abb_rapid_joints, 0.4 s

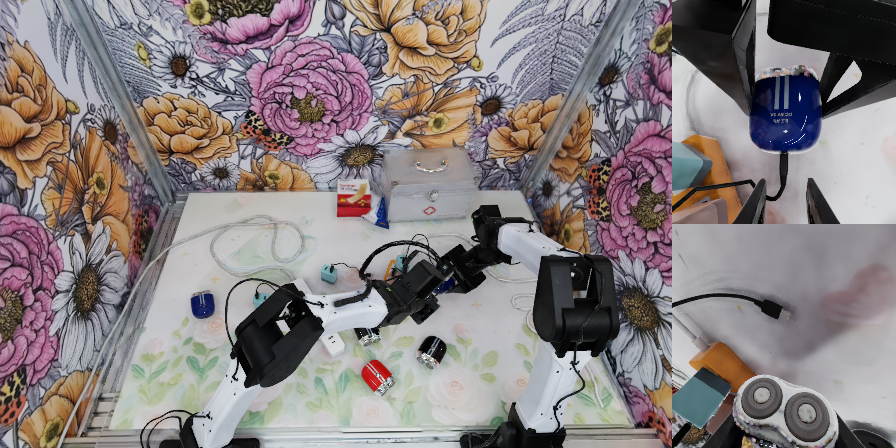R joints 0 112 78 -52 -29 52, 374 -225 59, 8 47 -88, -76 -54 -36, 55. L joints -58 128 91 -9 -9 3, 332 -171 62, 51 -49 -71, -79 -59 -16, 29. Camera -130 51 881, 65 -1 -76, -2 -100 0
T_ROB_R: MoveAbsJ [0.3,112.0,78.4,-51.8,-28.6,51.7], vmax, fine, tool0;
T_ROB_R: g_MoveTo 55.5;
T_ROB_L: MoveAbsJ [-57.8,127.6,91.4,-9.3,-9.4,3.2], vmax, fine, tool0;
T_ROB_L: g_MoveTo 28.7;

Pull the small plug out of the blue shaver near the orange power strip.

T_ROB_R: MoveAbsJ [0.5,112.0,78.3,-52.8,-29.7,51.6], vmax, fine, tool0;
T_ROB_R: g_MoveTo 15.1;
T_ROB_L: MoveAbsJ [-57.5,128.3,91.3,-7.1,-8.7,3.2], vmax, fine, tool0;
T_ROB_L: g_MoveTo 0.0;
